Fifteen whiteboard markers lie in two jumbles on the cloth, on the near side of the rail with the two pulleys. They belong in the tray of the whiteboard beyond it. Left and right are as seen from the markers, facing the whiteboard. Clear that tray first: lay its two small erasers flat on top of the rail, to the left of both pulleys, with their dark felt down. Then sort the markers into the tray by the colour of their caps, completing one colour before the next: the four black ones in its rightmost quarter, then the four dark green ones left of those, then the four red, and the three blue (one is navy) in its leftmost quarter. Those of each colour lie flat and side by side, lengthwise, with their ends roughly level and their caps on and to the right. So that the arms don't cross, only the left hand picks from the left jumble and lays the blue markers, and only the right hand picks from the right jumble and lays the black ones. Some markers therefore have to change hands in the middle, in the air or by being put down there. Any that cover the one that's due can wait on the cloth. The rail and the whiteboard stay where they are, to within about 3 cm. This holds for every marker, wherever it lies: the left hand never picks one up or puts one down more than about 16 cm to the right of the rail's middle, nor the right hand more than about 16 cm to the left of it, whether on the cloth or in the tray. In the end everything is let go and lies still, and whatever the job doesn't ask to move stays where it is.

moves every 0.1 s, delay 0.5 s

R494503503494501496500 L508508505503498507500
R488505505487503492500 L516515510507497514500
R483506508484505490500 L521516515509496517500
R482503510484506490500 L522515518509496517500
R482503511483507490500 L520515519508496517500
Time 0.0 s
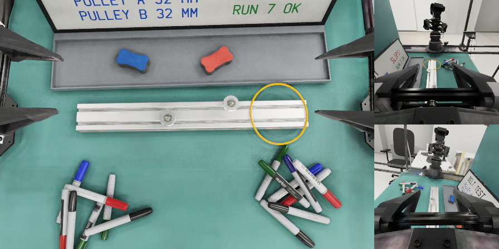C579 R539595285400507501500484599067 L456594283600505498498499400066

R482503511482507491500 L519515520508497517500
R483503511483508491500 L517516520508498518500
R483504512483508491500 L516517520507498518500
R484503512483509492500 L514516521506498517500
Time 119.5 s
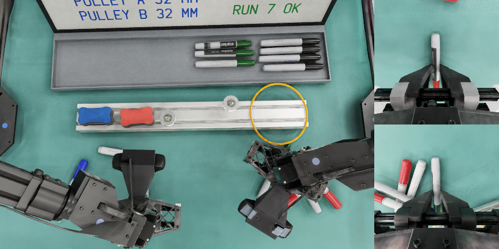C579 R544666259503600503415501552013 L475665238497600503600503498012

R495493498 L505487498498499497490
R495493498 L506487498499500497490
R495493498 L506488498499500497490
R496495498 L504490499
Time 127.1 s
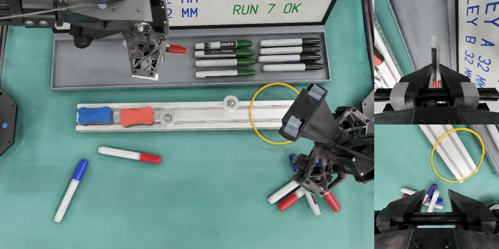C579 R555647268484597518562496578046 L481649325495597524506476597012

R517507487504505500500 L491525505499499503490
R516507489504505500500 L491522504499499503490
R514507490504504500500 L491518503499499503490
R511507491504503500500 L491516503499499503490
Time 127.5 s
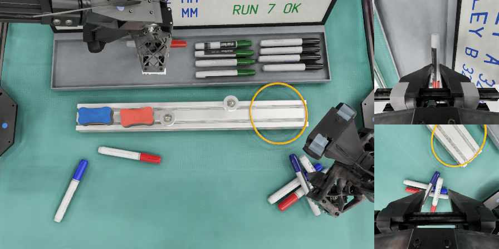C579 R560647261483597519569497573046 L481658329493597525499475597012

R509508493504503500500 L491513502500499503490
R507509494504502500500 L492512502500499503490
R505510496503502500500 L495508503
R504511497503502500500 L497505502500499501490
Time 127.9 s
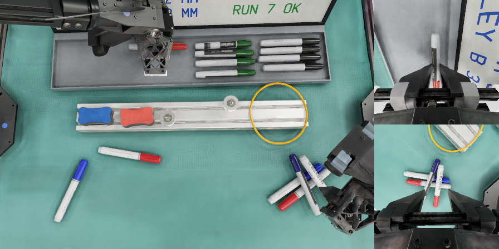C579 R566648255483596522574498567046 L481662330493597525499475597012

R503511498503502500500 L497503502500499501514
R503511499503502500500 L498501503500499500510
R506517496504504501500 L498499502500499500507
R509523492504507502500 L499495501
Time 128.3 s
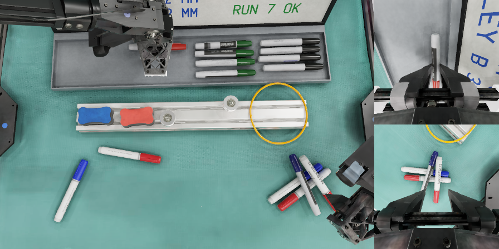C579 R569649252483595524577498563046 L481663330492596525499474597012

R508519494504504501500 L499485499
R505511500504500499500 L500478497
R501506504504499499500 L501482497
R501505505503500499500 L501484496500500500512
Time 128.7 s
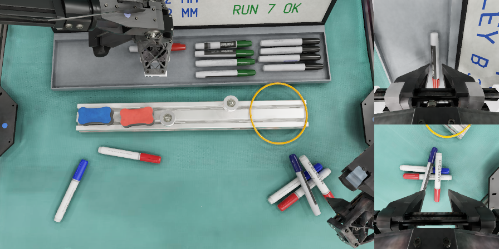C579 R570652250482595525580499559046 L481663330493596525499474597022

R501505505503500499500 L501486495500501500512
R501505505503500499500 L502485495500501500507
R500504505 L501488496
R500502503 L501489496
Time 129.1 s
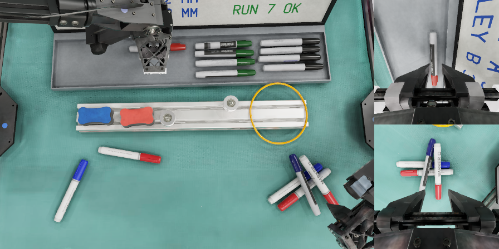C579 R572655248482595527582500557046 L481657330492596525497474597022

R501502503 L501490496
R501501502 L502489496
R501501502 L502490496
L502493496
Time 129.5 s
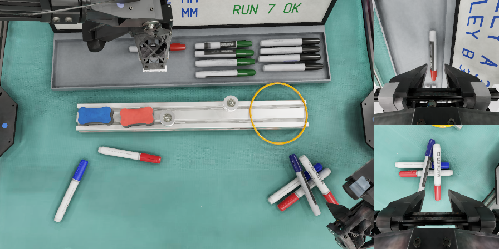C579 R572656248482594529582498557046 L481653329492596525496474597033

L501496498
L501497498
L501498498
L501498498
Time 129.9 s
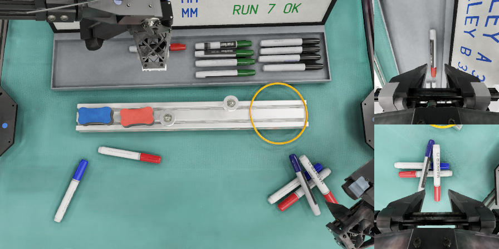C579 R572656249482594529582498557046 L481650328492596525496474597033

L502499498
L501499499
hold
hold
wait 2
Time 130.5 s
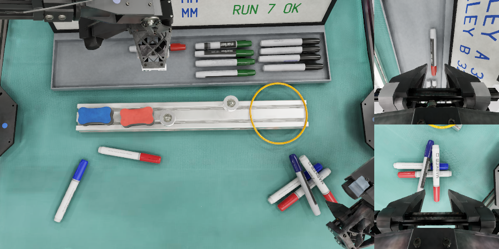C579 R572656249482594529582498557046 L481649328492596525497474597033

R499512505499500498482 L500498497499508500513
R498523511498500497482 L499497493499516500513
R497526511498500497489 L496497489498521500507
R497523508 L494499486498522501500
R498517504 L493500485498521501500
R499513503 L493501485498521501500
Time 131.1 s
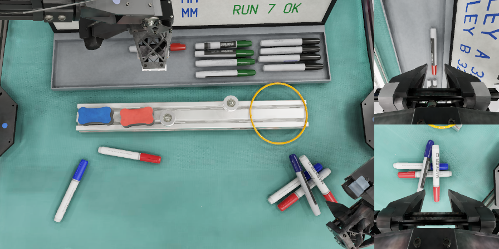C579 R572658250483594529583497556035 L482648327494597525503475597041

R499509502 L493502484498521501500
R499508502 L493502484498521501500
R499506502 L493503483498521502500
R500504502 L493504483498522502500
